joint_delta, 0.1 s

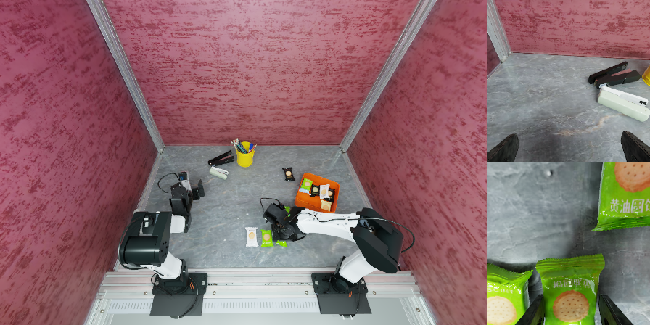R joints 53 92 48 -40 7 52, 180 -101 20, 16 0 -99, 2 -100 0, 47. L joints 0 89 21 52 -2 -4, 397 315 115, 96 5 -28, 7 -100 5, 92. Camera -131 74 893, 64 -1 -77, -1 -100 1

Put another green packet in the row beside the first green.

R501504501500503505501 L500500500500500500501
